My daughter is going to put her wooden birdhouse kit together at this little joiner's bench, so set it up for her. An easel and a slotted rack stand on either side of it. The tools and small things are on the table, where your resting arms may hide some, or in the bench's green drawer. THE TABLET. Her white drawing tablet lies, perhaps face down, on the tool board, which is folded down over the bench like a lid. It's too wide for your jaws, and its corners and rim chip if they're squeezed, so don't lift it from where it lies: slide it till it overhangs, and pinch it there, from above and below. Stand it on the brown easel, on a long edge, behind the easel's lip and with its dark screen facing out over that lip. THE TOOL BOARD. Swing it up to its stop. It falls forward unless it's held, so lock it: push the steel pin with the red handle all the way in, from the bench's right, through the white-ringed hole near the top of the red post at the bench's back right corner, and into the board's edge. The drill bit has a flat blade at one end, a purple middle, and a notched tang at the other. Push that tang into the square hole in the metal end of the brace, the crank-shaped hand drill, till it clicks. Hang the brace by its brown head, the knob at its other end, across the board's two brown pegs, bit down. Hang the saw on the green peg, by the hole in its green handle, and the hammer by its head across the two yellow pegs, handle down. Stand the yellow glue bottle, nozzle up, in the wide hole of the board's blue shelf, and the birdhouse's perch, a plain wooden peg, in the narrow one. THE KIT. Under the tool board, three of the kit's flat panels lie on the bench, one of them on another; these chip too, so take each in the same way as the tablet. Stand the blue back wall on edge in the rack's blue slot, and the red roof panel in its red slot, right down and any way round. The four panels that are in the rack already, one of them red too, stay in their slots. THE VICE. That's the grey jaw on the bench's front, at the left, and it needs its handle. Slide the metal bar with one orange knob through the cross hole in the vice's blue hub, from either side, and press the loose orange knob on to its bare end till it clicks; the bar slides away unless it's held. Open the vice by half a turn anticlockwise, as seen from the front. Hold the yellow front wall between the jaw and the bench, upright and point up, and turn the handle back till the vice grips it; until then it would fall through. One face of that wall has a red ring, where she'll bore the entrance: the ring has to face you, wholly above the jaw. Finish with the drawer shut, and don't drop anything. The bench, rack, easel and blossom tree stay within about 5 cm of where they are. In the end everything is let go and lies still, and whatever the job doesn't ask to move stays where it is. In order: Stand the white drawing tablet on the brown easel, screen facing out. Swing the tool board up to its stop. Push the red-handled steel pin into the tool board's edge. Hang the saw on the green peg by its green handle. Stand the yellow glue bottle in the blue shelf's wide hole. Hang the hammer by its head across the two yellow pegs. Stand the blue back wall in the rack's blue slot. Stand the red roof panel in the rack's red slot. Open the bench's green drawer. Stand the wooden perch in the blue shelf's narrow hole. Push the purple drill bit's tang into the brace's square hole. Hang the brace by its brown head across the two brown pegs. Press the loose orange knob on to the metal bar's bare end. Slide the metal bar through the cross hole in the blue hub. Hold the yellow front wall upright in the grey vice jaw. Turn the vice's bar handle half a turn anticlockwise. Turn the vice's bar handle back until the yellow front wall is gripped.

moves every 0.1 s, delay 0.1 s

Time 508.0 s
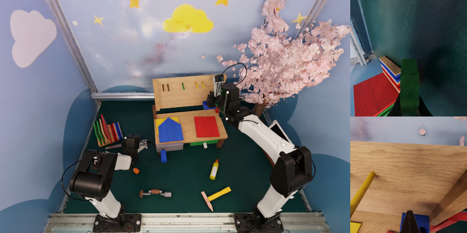C551 R545648410477533591597501524000 L434716374463561571517579441016

hold
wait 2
R501506485496502501514 L501504499
R503512471493503502513 L501507499
R503517458489504503510 L501509499
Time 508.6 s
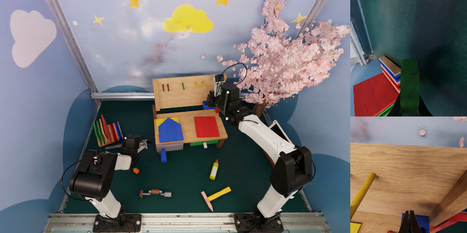C551 R545648409477534591597502524013 L434717374463561570517578440016

R507520449486506504514 L500508501
R508518448486507505514 L501504503
R512522449486509505508 L501502504
R514530450484510504516 L501501503
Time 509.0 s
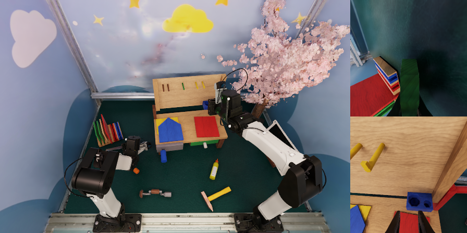C551 R545652396478543588598508520027 L434720373463562569517578440016

R513534450483510503515 L501500502
R513535451483510503508 L501500502
R514536451483510503513
R515537451483510504513
